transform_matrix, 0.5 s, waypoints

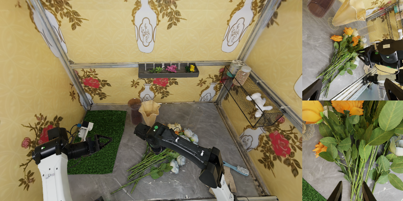R 280 19 160, 26 -11 -96, -82 -55 -16, 30. L 238 270 306, 49 -72 -49, -14 -62 77, 94. Camera -50 62 877, 70 -2 -72, -3 -100 0
right matrix: 0.510 -0.820 0.260 0.280 -0.828 -0.550 -0.112 0.019 0.235 -0.158 -0.959 0.160; gripper: 0.030
left matrix: 0.862 -0.143 0.487 0.238 0.308 -0.617 -0.724 0.270 0.404 0.774 -0.488 0.306; gripper: 0.094

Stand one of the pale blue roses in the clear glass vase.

right matrix: 0.450 -0.889 0.081 0.274 -0.860 -0.456 -0.229 0.001 0.240 0.034 -0.970 0.085; gripper: 0.028
left matrix: 0.861 -0.141 0.488 0.238 0.308 -0.617 -0.724 0.270 0.404 0.774 -0.488 0.306
